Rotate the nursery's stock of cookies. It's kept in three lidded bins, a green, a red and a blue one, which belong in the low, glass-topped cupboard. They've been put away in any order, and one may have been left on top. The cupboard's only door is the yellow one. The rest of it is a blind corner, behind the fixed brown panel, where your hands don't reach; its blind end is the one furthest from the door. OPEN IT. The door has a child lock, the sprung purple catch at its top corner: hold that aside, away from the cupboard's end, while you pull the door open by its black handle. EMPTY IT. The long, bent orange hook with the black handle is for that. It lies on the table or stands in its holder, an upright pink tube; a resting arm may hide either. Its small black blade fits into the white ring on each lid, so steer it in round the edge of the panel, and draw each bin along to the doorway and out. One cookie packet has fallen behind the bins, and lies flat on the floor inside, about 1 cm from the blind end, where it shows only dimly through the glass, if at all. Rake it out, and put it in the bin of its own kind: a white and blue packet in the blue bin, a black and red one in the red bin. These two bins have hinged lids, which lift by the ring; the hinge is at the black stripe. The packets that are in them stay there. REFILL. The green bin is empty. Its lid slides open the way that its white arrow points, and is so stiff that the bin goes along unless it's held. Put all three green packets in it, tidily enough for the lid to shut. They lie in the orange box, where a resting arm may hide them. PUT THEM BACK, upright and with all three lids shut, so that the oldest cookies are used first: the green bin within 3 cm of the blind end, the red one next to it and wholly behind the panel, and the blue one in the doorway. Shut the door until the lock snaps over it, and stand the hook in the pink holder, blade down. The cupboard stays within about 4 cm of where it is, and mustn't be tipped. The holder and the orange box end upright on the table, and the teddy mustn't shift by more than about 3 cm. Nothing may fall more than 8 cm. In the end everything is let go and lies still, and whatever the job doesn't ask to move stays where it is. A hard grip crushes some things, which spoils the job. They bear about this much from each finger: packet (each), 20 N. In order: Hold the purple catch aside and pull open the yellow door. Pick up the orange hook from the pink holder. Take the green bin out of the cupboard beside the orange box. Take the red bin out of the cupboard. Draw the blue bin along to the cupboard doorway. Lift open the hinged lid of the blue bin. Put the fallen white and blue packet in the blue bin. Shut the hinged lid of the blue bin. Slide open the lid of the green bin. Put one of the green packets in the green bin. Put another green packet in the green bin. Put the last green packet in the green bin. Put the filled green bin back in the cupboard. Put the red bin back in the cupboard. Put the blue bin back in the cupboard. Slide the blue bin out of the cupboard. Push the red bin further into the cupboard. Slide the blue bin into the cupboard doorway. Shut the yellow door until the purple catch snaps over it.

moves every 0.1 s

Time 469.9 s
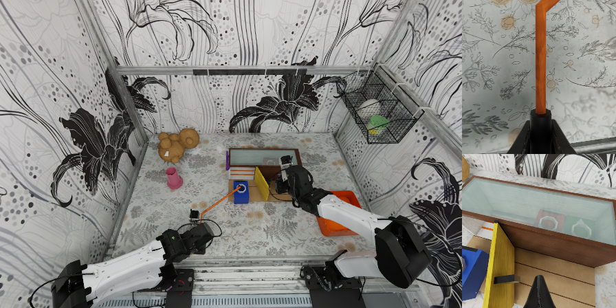C550 R550691378480557580597501523000 L465717318509590542599494492017

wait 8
L502499501
L503498502
L506496503499500501490
L508495504498500502490
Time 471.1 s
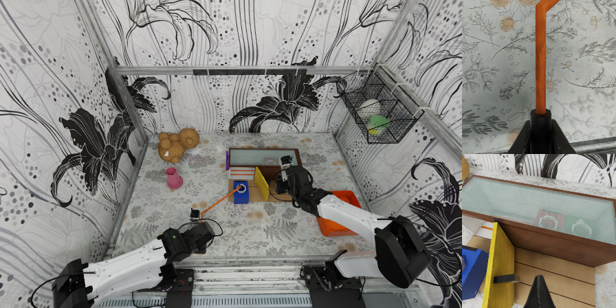C550 R550691378480557579597501523000 L466716319509591541599494492017

L510494506498499502490
L510493508498499502490
L510493510498498502490
L509493512498497502490
